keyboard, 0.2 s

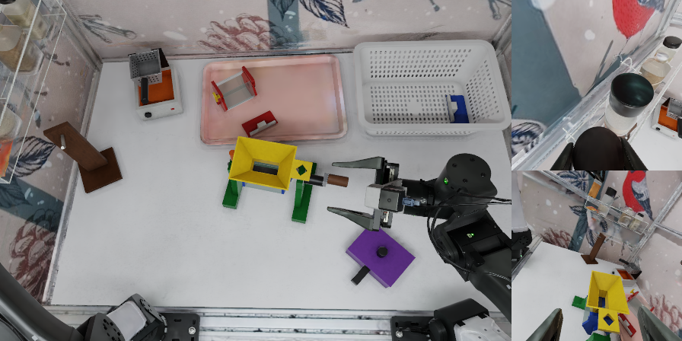R 87 604 229, -98 6 19, 15 -44 89, 70. L -506 437 270, -58 46 68, 76 0 65, 41. Camera 905, -8 91 40, 100 8 0

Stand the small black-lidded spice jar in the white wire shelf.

L> a15 f7 w6 x41
